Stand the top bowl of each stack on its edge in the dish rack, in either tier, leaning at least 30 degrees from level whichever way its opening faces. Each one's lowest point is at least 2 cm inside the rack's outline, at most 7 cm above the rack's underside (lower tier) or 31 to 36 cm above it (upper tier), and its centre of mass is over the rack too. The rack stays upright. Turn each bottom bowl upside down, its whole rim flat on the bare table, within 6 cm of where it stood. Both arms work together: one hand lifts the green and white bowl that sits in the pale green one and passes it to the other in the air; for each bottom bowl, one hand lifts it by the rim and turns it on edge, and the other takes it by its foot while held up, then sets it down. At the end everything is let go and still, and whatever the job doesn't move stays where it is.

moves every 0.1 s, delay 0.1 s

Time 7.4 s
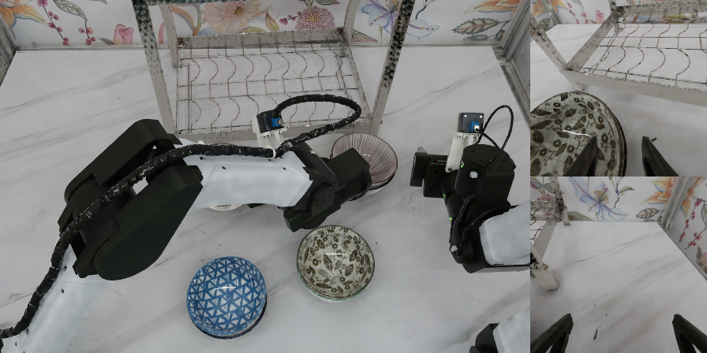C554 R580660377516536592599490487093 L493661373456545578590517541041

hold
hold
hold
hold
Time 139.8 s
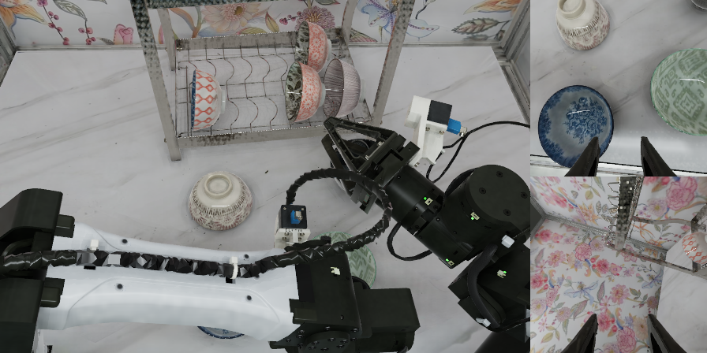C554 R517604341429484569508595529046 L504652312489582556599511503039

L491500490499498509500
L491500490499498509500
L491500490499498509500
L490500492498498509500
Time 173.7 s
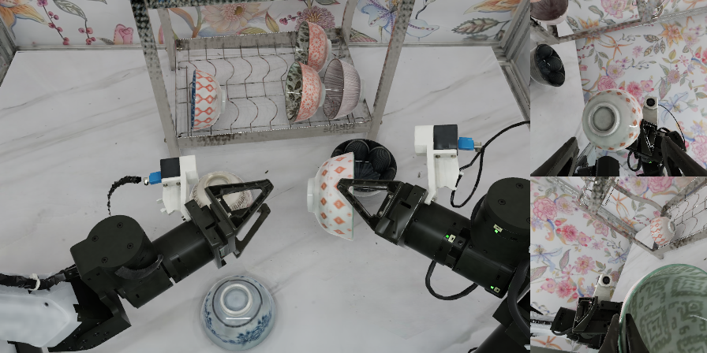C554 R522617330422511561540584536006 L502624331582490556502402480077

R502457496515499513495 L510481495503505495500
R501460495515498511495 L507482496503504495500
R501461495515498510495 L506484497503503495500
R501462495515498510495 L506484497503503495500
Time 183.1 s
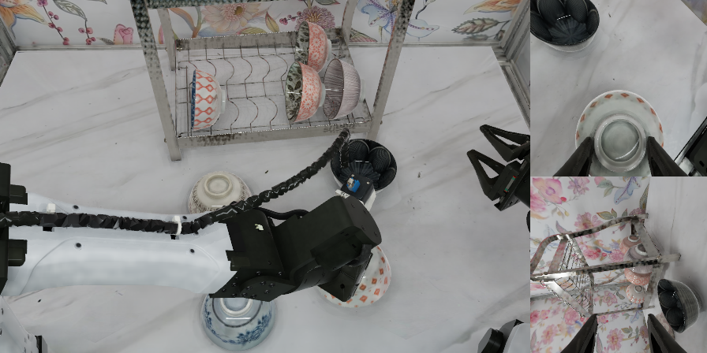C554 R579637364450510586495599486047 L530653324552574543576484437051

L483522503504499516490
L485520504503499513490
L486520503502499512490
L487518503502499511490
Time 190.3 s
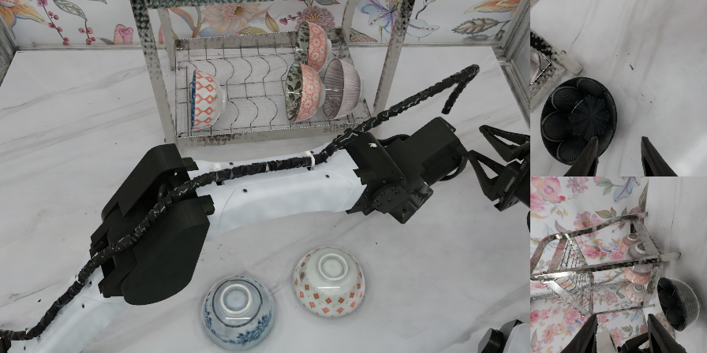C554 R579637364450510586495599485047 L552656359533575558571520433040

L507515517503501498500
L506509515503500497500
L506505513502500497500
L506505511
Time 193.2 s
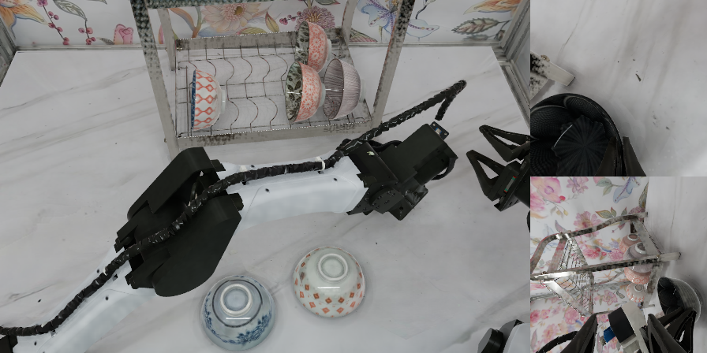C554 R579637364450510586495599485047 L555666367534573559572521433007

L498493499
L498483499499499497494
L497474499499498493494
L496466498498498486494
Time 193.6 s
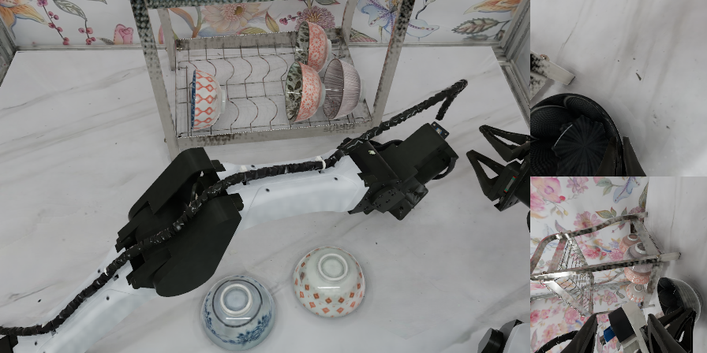C554 R579637364450510586495599485047 L555667367533574559572521433007

L495459497496497479494
L493453498495497473494
L495448502496496469494
L497446504497495466494
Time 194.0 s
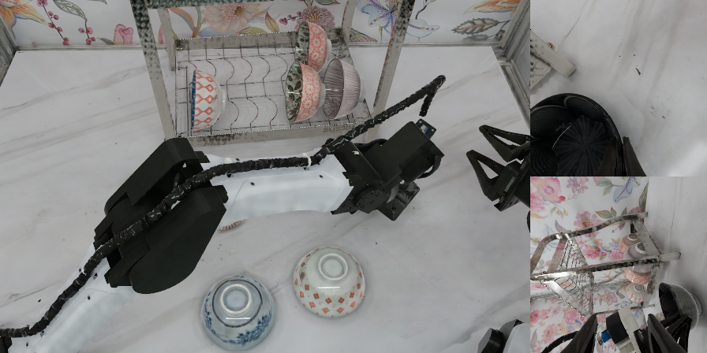C554 R579637364450510586495599485047 L552665365540573556575510434007

L499444505498495464494
L501441504499496462494
L501440504499497461494
L500438504500497461494
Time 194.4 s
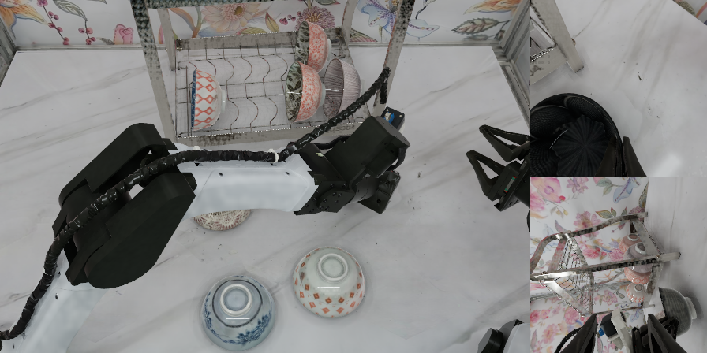C554 R579637364450510586495599485047 L547661365552566554578488439007

L500437504500497460494
L499435503501497460494
L498432503501498459494
R498500500 L497430502502498459494
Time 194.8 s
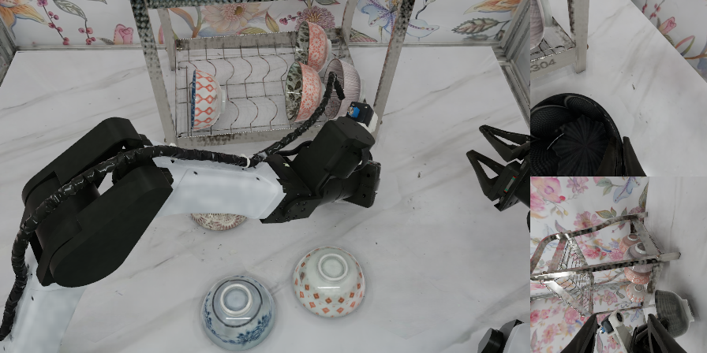C554 R579637364450510586495599485047 L544658365564554554576465445007

R497500499 L496427503502498459494
R487501497500496500506 L495424503503498458494
R489501497500497500506 L498426503505499465494
R480503495500494501500 L496424502506499464494
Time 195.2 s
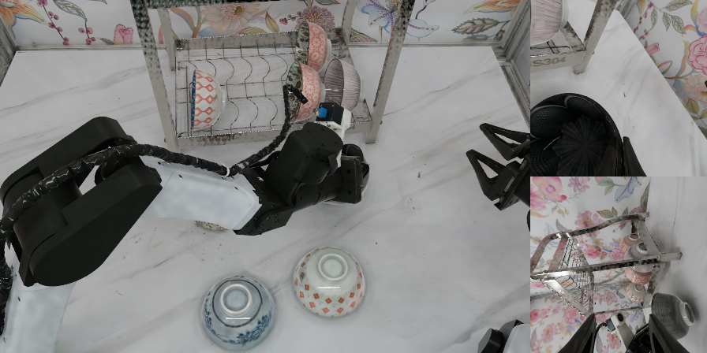C554 R578636364449510586495599486051 L541655365572541555568444452007

R470504492499491501509 L494423501506499463494
R458506489498487502509 L489424499506499461494
R466507490498490502505 L491428500507499467494
R468509490496490502509 L490427499507499467494
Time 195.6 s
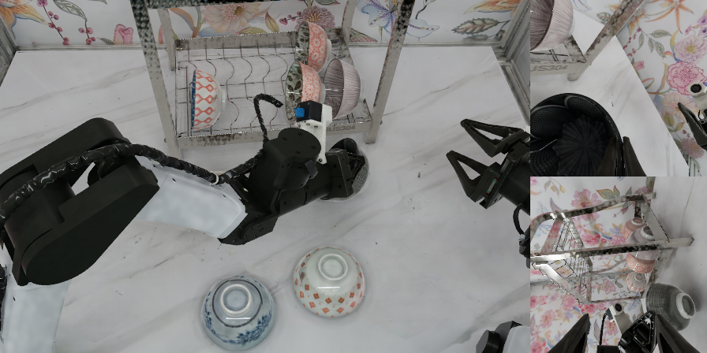C554 R569635363441508580498599488061 L538650366577527558557430457007

R470510491496490502509 L490426498507500467494
R467509491496490502505 L488428497507500468494
R478511492495493502500 L490433498508501473494
R483511494495495502510 L491433497508501474494
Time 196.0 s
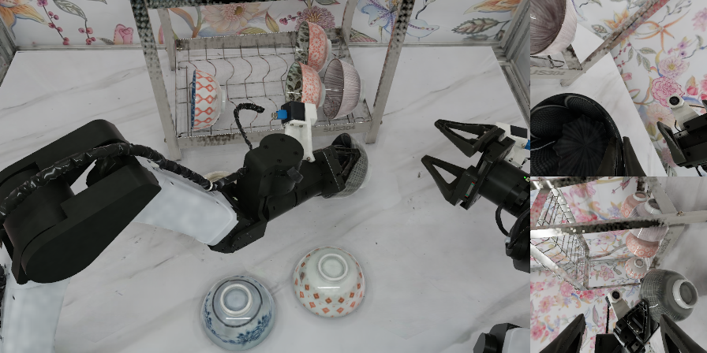C554 R559635362432508573500599489069 L536646366578516560546421460007

R485510495495495502509 L491435496508501475494
R483510495495494502505 L489439495508501476494
R485510496495495502500 L489442495508501478494
R487510498495495502500 L489443496508501479494
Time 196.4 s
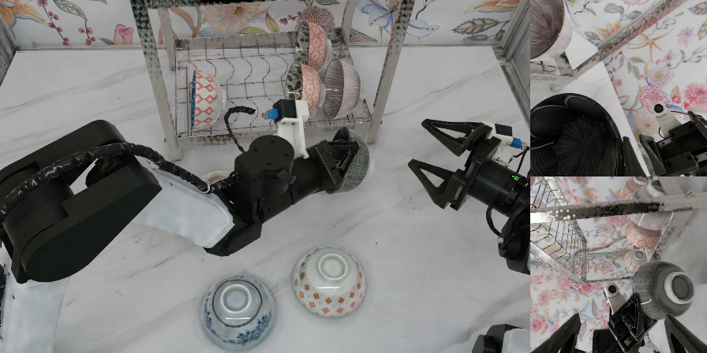C554 R555635361428508569500599489078 L535642366579507561538416462007

R489510498495496502500 L490445496508501480494
R490508500496496502500 L490446495508501481494
R490506501497496501500 L489448495508500481494
R490505502497496501500 L488449495508500481494
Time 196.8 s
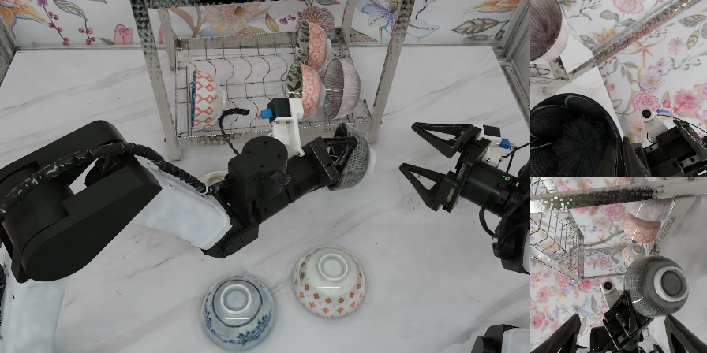C554 R552636360425509565500599487078 L534639366579502561532413463007

R493504502498497501500 L489451496508500483494
R496503501 L490453496509501485494
R498504500 L491455496509501487494
R498503500 L491457496508501487494
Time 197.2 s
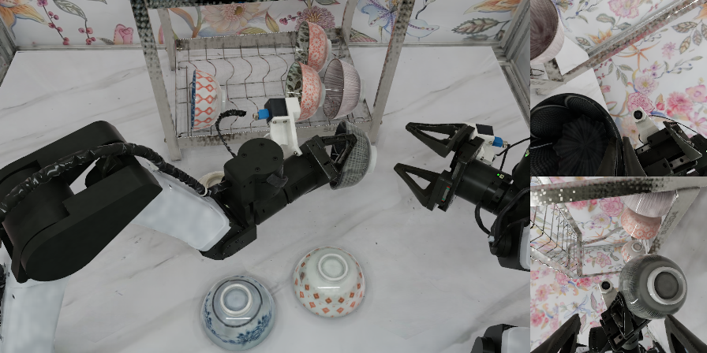C554 R550636360424509564500599486078 L534637366579498562527411463007

R498504500 L491458496508500488494
R498504500 L492458496508500488494
R498503500 L493459496508500489494
R498502500 L495461497508500489494
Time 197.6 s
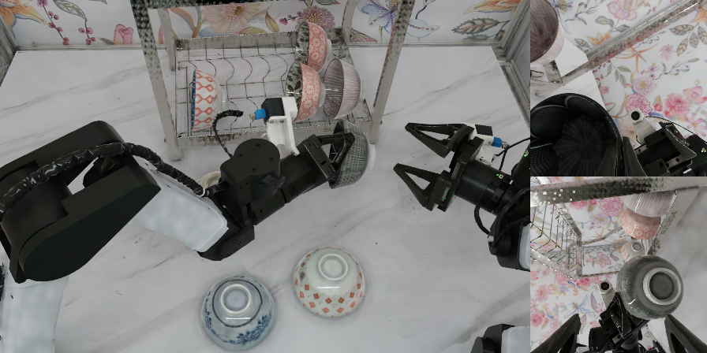C554 R550637360423509564500599486078 L533635366578496562526411462007

L496470497506501491494
L498484498504501495494
L500497499
L501503499
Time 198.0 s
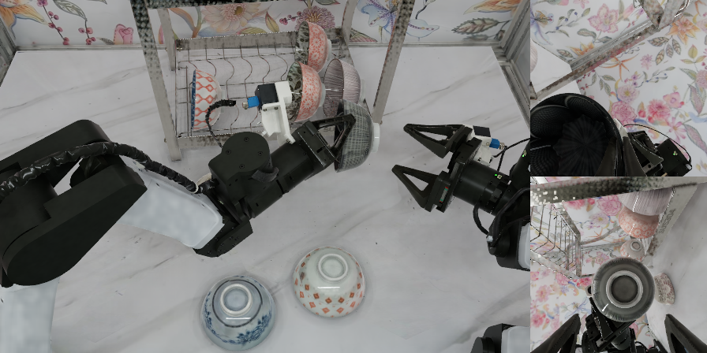C554 R549637360423510563500599484078 L532626366577485561517412456007

L502505499
L501505499
L501504500
L501504500
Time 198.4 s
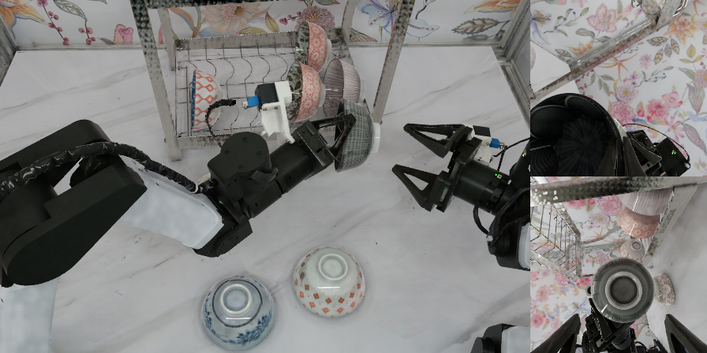C554 R549637360423510563500599485078 L532626365578484561517412456007

L501504500
L501504501
L501504501
L501504501
L501504501
L501503501
L501503501
L501503501
L501503500
R497500502 L501503501
R494501505 L500503500
R489501511500502500500 L500503500
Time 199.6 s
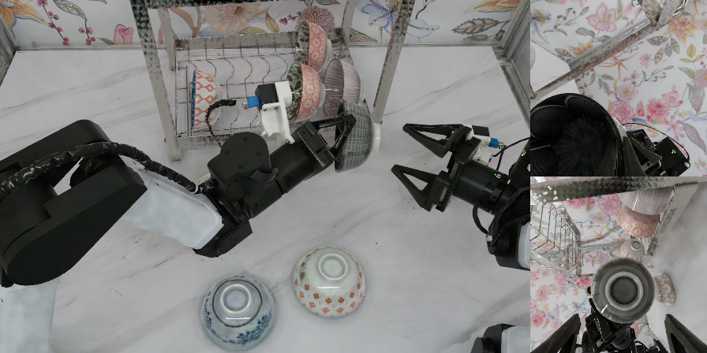C554 R549637361422510562500599484078 L532626365578484561517412456007

R489501515501504501500 L500503501
R493500514501505501500 L500503501
R496499513501505500500 L500502500
R496497511502504500500
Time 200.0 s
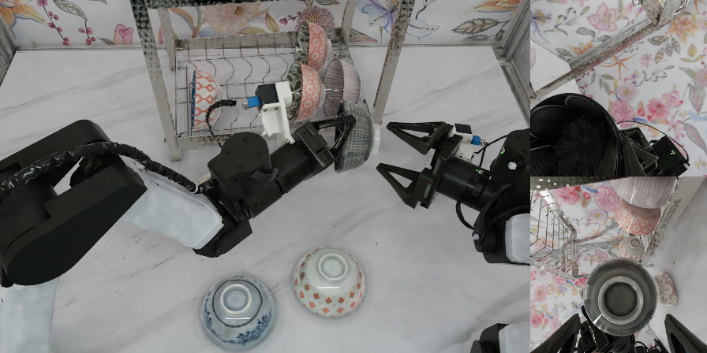C554 R544639363422510561499599483078 L532626365578485561517412456007

R494497509
R495501508500502500500
R498500507
R498500507
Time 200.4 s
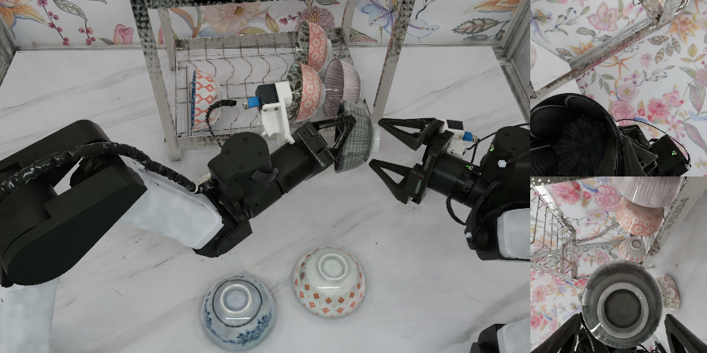C554 R541639365421510561500599484078 L532626365578485561517412456007

R496501505500501500500
R495502505
R498500504
R501499504
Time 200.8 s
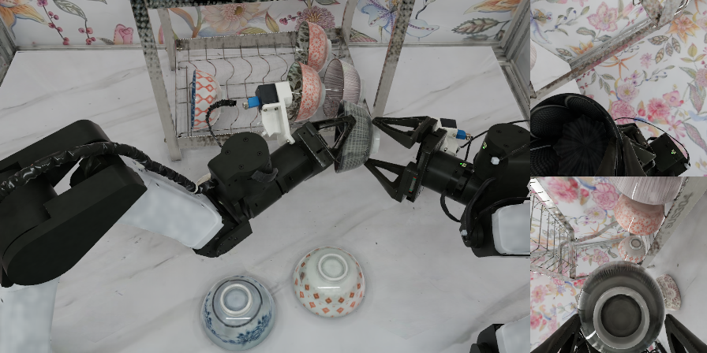C554 R539639366421510560500599483078 L532626365578485561517412456007

R502499503
R502499503
R502499503
R502499503
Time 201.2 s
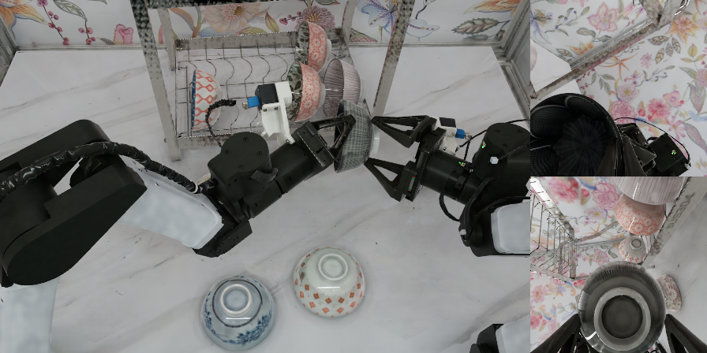C554 R539639366421510560500599483078 L532626365578485561517412456007

R502499502
R502500501
R501500501
hold
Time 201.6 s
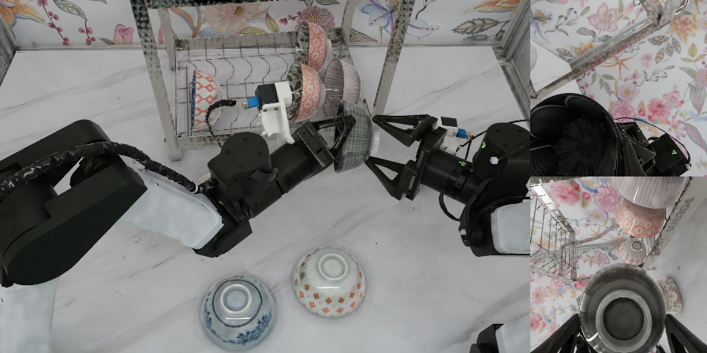C554 R539639366422510562500599484078 L532626365578485561517412456007

R500500500500500500460
R500500500500500500460
R499500498500499500460 L502501499
R497500497500498500460 L502500498
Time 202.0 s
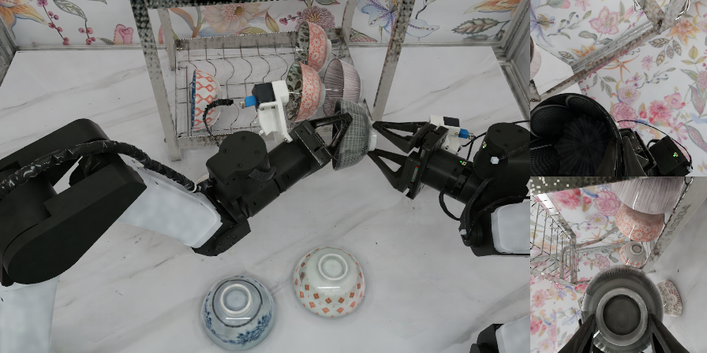C554 R540639367423510563499599483049 L531626367577485562518412456007

R497499497500498500460 L502500498
R497499497500498500460 L502500499
R498499497 L502500499
R498499497 L502500499
R498500497 L502500499
R498499497 L502500499
R498500497 L502500499
R498500497 L502500499
R498499497 L502500499
R498499497 L502500499
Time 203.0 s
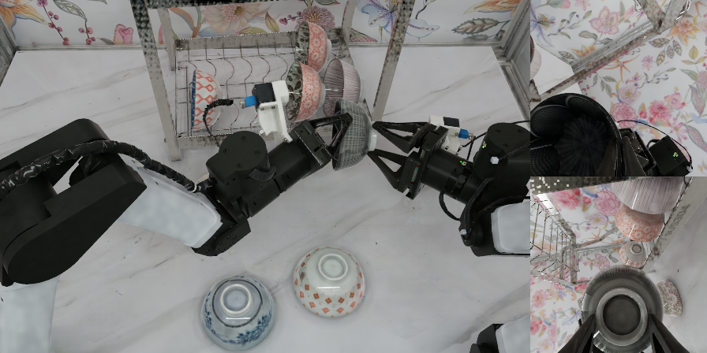C554 R540639367423510563499599483049 L531626367577485562518412456007

R498499497 L502500499
R498499498
R498499498
R498499498 L501500499500500500540
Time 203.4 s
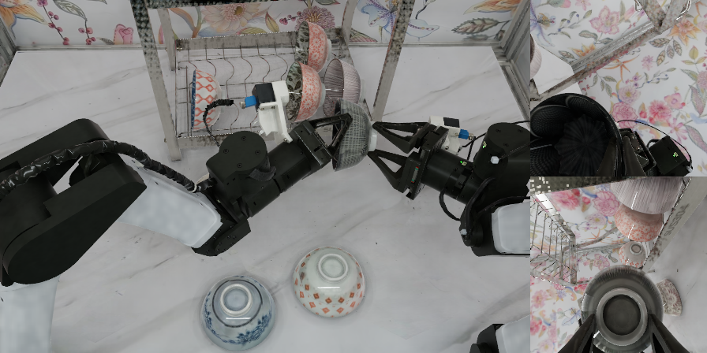C554 R540640367423511563499598483049 L531626367577485562518412456007

R498499498 L501500499500500500540
L501500500500500500527
R506498506502504500490 L498500503
R508498508502506500490 L496501505500497500500
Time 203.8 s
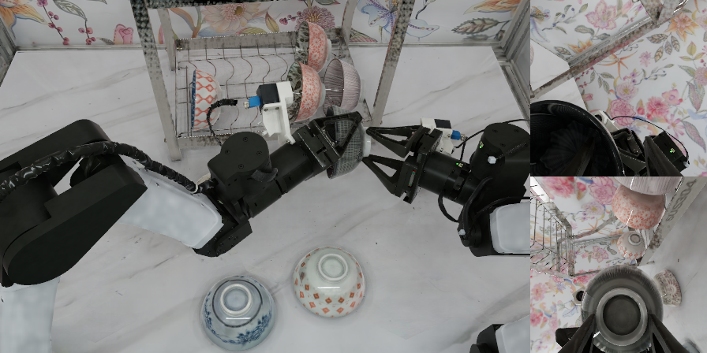C554 R537640365419511557500598482049 L532626365579485559517412455046

R508498508502506500490 L496502505499497500500
R506500508502505497490 L490502504499497500500
R504503507502504494490 L484502502
R502506506502503489490 L471502499499496500500
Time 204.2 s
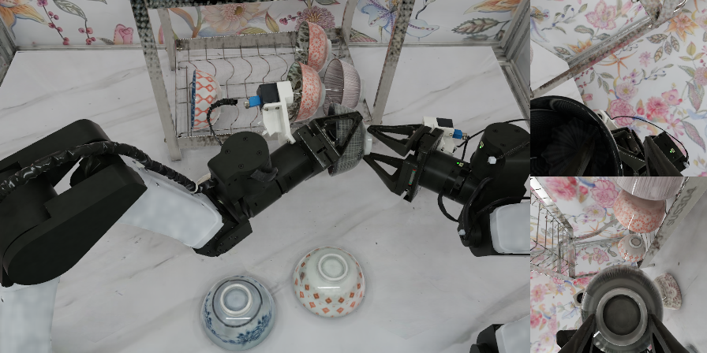C554 R538640365420511559501599483049 L532626365579485559516412455046

R500508507502502484490 L457501497499495500500
R500506508502502485490 L456493499501494499500
R498508507501501484490 L455479501503493497500
R499512505499501483490 L454475501504492496500
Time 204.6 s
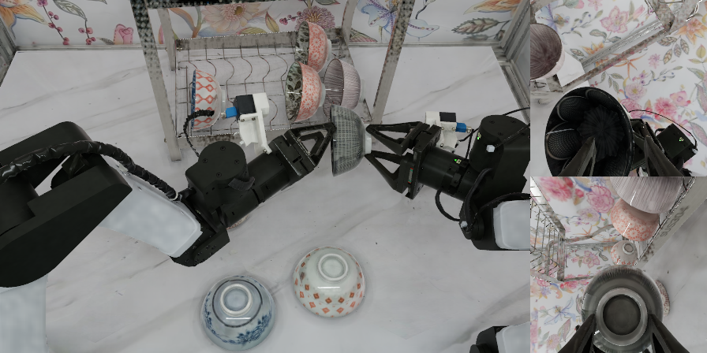C554 R539641367423518562513598486049 L522630365577489563521411459046

R499513504499501481490 L449479501502491498500
R500509504499501486490 L461485501502493498500
R500508503499500486490 L462486503502493499500
R500508503499500485490 L460489504501492500500
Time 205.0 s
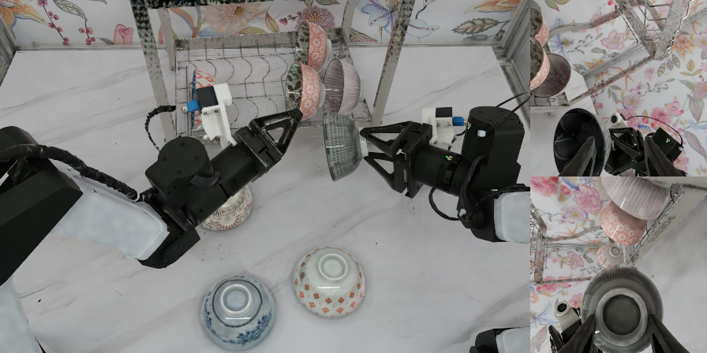C554 R538644368427530562528595486049 L510624365572486568522412458046

R499506504500500483490 L452488505500490500500
R500502503501500486490 L462488503500492500500
R501502503500500486490 L463491503500492501500
R502503502500500484490 L460498504498492502500
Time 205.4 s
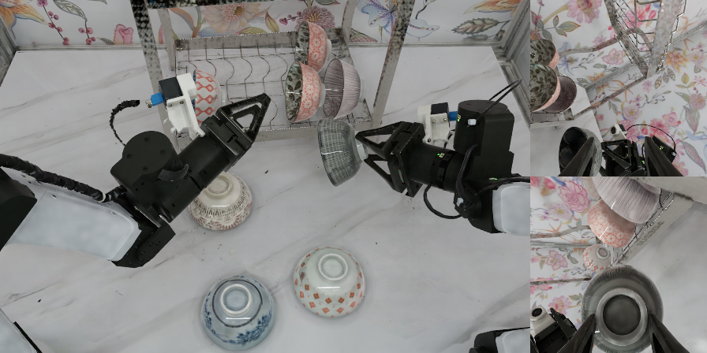C554 R538647368432540562541590486049 L499619367566482573523412458046

R501503503500499482490 L452500506497490503500
R501500502500499487490 L465500503497493502500
R502502502500499484490 L470499501498495502500
R503503502500499480490 L471503501497495502500
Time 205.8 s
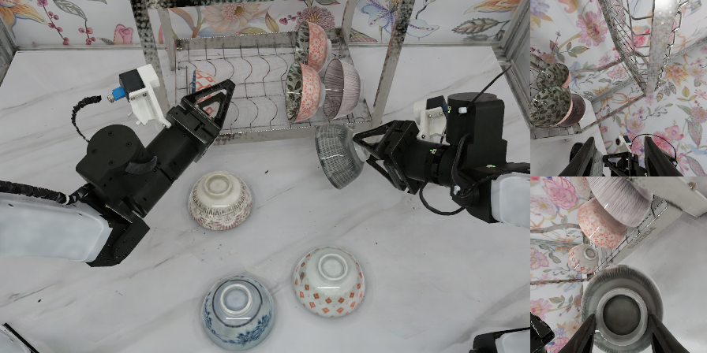C554 R539649369439550561554583486049 L487615370558481579526413459046

R503502502500499475490 L474507501496496503500
R504501502500499473490 L482506498496497502500
R508503502499499472490 L493508496497500502500
R510505501499500471490 L496511496496500502500
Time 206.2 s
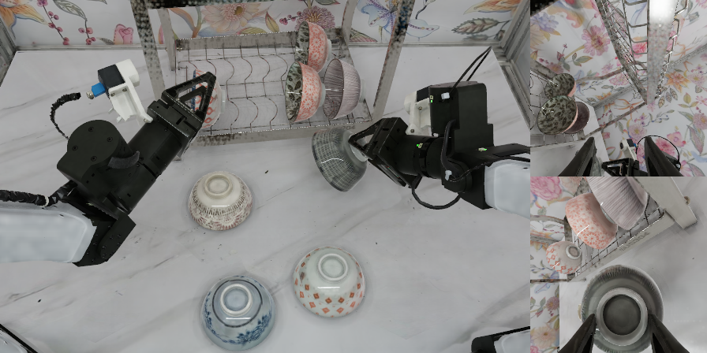C554 R538649370449562560571569489049 L481613371555481582528413461046

R511508500498500470490 L496511496496500502500
R511510500497500470490 L495511496496500502500
R513513501496500470490 L495510496497500502500
R514514502496501469490 L496507497
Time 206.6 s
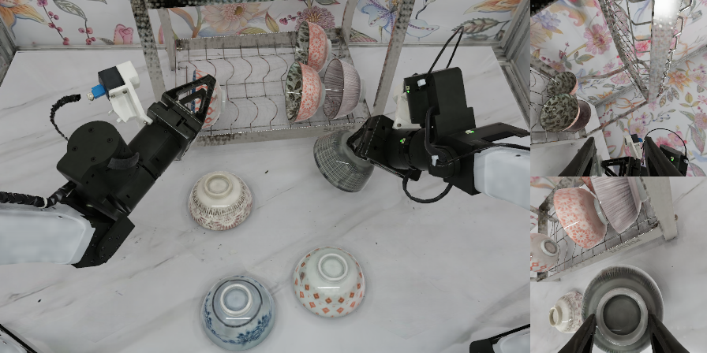C554 R539650370466573560587548492049 L481615371555483582529412462046

R515516502496501469490 L497503498
R515517503496501469490
R515520503496501471490
R515521503496501473490
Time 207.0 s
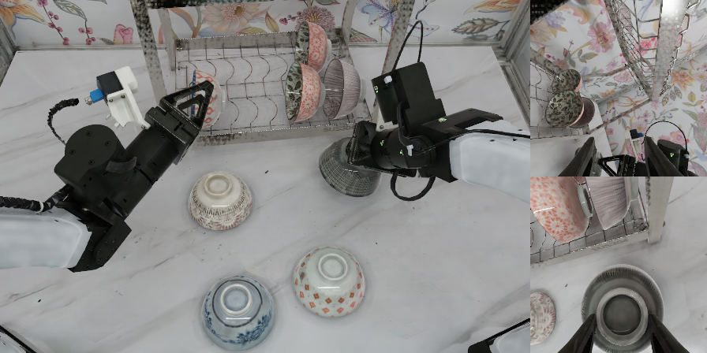C554 R541654371485580558597522494049 L480616370555485582530412463046

R513516502497502480490
R512513502498502485490
R510510502499502490490
R508510502499502492490
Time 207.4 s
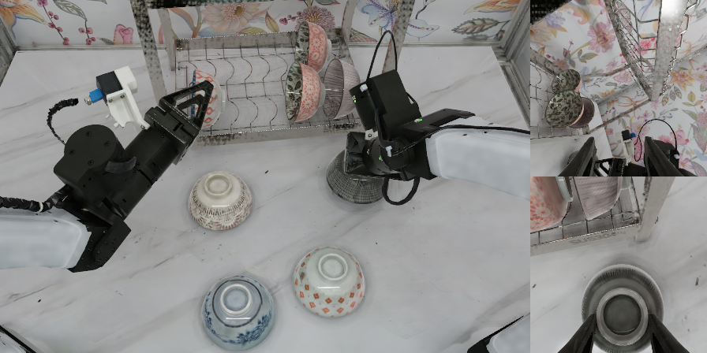C554 R543659371498583556600506495049 L480616370555485582530412463046

R506511502499502493490
R505512501499502494490
R505513500499502494490
R505514499499502495490
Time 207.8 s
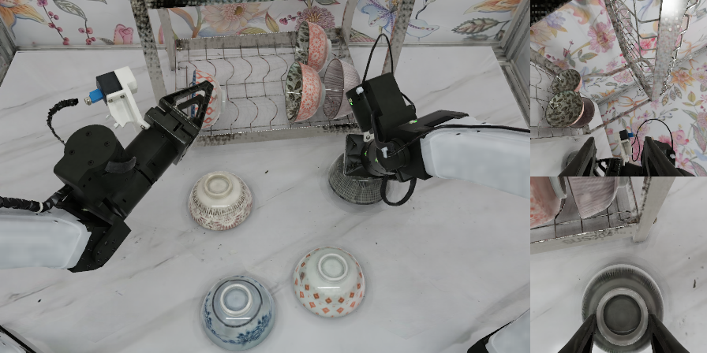C554 R543661372501583556600503495049 L480616370555485582530412463046

R506514498499502495490
R507513497498502495490
R507511496498502495490
R506510496498502496490
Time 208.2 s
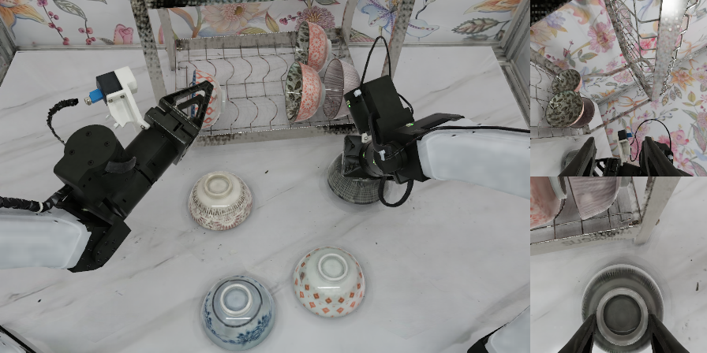C554 R543662373501582557600502495049 L480616370555485582530412463046

R507510496498503496490
R507510495497502495490
R506510495497502496490
R505507496498502497490
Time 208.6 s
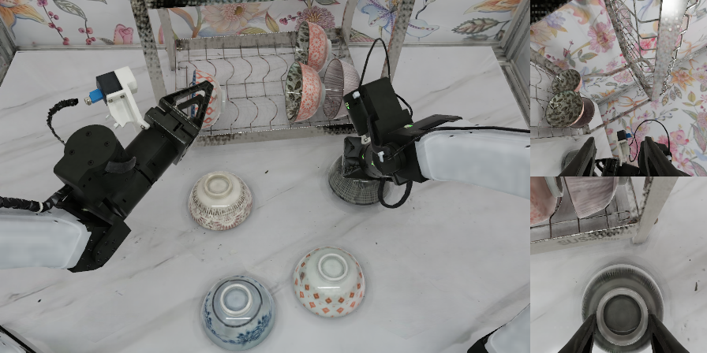C554 R544663373503582557600500494049 L480616370555485582530412463046

R504504496
R502502497
R501501498
R501501498
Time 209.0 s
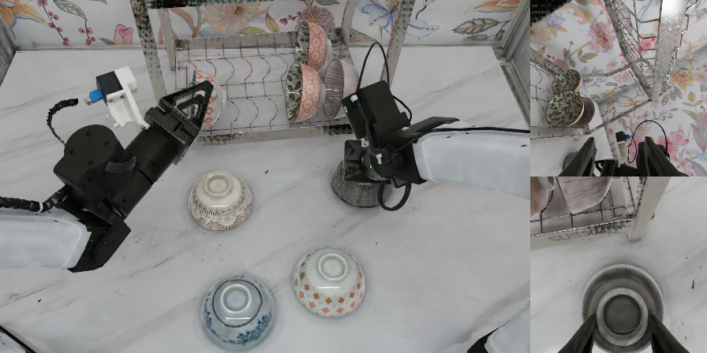C554 R544664372505583556600498494049 L480616370555485582530412463046

hold
hold
hold
hold
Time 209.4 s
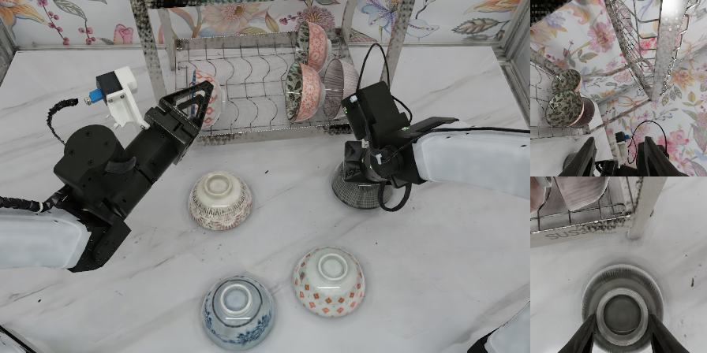C554 R545665372506583555600498493049 L480616370555485582530412463046

R500500500500500500520
R500499500500500500520
R500496500500500500518
R499493500
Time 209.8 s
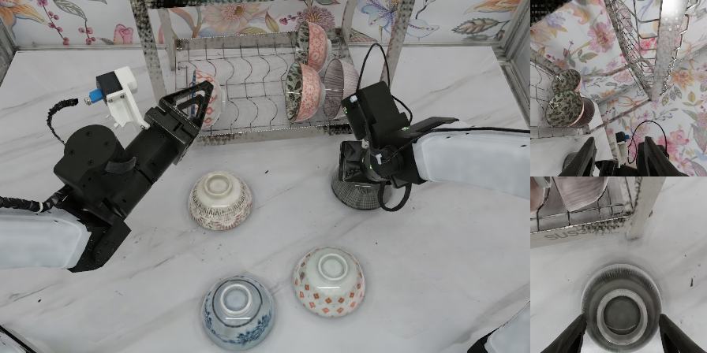C554 R545665372506583556600498493068 L480616370555485582530412463046

R499482500
R499471500
R500454500
R501442498501501501500
